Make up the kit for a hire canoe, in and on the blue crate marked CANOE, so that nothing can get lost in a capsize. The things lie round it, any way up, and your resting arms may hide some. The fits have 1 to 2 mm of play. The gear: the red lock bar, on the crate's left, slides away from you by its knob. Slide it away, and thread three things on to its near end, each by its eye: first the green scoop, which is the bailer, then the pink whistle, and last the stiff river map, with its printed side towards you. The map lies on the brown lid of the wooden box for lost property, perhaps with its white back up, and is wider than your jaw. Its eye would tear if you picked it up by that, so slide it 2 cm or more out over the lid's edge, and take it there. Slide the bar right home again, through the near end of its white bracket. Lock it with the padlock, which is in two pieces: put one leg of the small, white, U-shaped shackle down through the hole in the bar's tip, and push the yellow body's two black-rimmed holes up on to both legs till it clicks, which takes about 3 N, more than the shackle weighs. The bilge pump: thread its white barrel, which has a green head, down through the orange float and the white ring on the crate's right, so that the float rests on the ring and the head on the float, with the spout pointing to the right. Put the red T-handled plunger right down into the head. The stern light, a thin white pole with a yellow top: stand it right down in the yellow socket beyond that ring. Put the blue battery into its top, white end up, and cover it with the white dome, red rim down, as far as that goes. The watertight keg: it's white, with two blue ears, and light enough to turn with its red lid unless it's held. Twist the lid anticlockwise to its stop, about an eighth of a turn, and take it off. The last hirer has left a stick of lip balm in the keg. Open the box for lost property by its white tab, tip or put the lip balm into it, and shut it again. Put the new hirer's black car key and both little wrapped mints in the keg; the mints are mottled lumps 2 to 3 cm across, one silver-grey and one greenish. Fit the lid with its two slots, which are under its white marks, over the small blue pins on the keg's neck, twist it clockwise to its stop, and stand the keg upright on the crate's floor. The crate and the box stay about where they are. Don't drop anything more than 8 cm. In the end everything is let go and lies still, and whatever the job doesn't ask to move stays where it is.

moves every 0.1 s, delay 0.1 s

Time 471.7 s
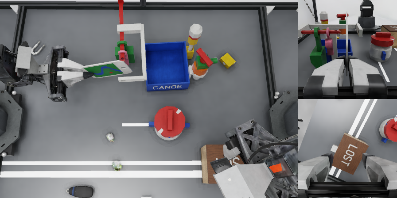C574 R541640252477597490456499590051 L461674320600499505505501400003

L498503507
L498503504
L498502502
L499502501
L499502501
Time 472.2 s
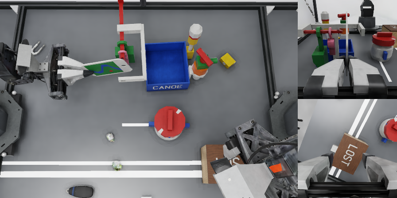C574 R541640252477597490456499590051 L461674322600499504504501400003

L499502501
L499502501
L499502501
L499502501
hold
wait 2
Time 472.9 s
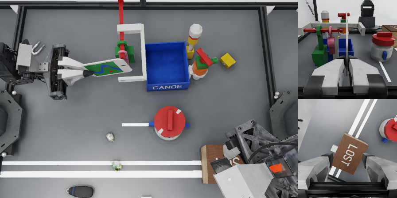C574 R541640252477597490456499590051 L461675322600499505505499400003

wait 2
L499500501
L499501502
L499500503
L500501503
L501500505
L501501505
L500501504
